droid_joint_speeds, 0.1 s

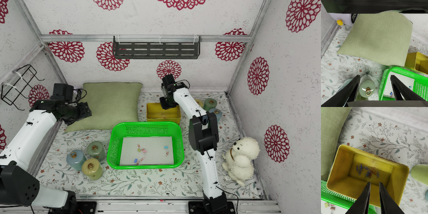R joints 20 131 122 -57 -1 1, 510 -120 137, 40 15 -90, 33 -95 -1, 20. L joints -2 84 80 -55 0 -26, 362 292 234, 55 -2 -84, 33 -91 24, 70. Camera -143 -77 861, 67 0 -75, 0 -100 1

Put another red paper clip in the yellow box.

[0.08, -0.22, -0.01, -0.30, 0.05, 0.26, 0.79, 0.00, 0.00, 0.00, 0.00, 0.00, 0.00, 0.25]
